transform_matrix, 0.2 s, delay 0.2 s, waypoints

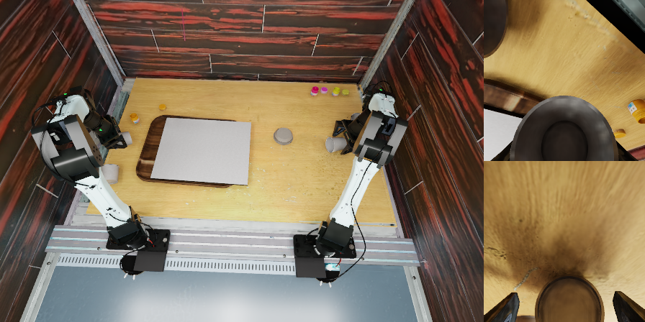R 411 -420 26, -7 33 -94, -98 -22 0, 89. L 347 432 91, 18 -19 -96, 84 54 5, 60. Camera -190 -31 886, 50 1 -86, 3 -100 1
right matrix: 0.205 -0.976 -0.072 0.411 -0.919 -0.217 0.328 -0.420 -0.336 -0.001 -0.942 0.026; gripper: 0.089
left matrix: -0.514 0.839 0.178 0.347 0.818 0.542 -0.193 0.432 -0.258 0.047 -0.965 0.091; gripper: 0.060

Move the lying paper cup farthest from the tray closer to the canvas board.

right matrix: 0.211 -0.974 -0.085 0.406 -0.912 -0.227 0.342 -0.418 -0.352 0.005 -0.936 0.020
left matrix: -0.555 0.809 0.194 0.341 0.753 0.588 -0.295 0.438 -0.352 -0.018 -0.936 0.053; gripper: 0.057
